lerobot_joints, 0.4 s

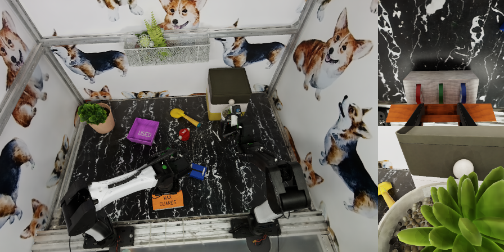R joints 4 89 45 20 0 0, 455 -256 151, 90 10 -41, 11 -99 0, 81. L joints -61 94 72 -67 -5 -64, 152 59 98, 7 4 -100, 6 -100 -4, 40. Camera -110 -26 954, 56 -3 -83, -6 -100 -1
{"right_j1.pos": 4.3, "right_j2.pos": 89.0, "right_j3.pos": 45.1, "right_j4.pos": 20.4, "right_j5.pos": -0.5, "right_j6.pos": -0.3, "right_grip.pos": 87, "left_j1.pos": -61.5, "left_j2.pos": 94.3, "left_j3.pos": 71.7, "left_j4.pos": -67.3, "left_j5.pos": -4.7, "left_j6.pos": -64.2, "left_grip.pos": 43}

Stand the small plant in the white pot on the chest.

{"right_j1.pos": 3.3, "right_j2.pos": 83.8, "right_j3.pos": 67.5, "right_j4.pos": -3.5, "right_j5.pos": -1.5, "right_j6.pos": -0.2, "right_grip.pos": 68, "left_j1.pos": -79.5, "left_j2.pos": 88.9, "left_j3.pos": 63.8, "left_j4.pos": -62.9, "left_j5.pos": -34.2, "left_j6.pos": -86.2, "left_grip.pos": 32}
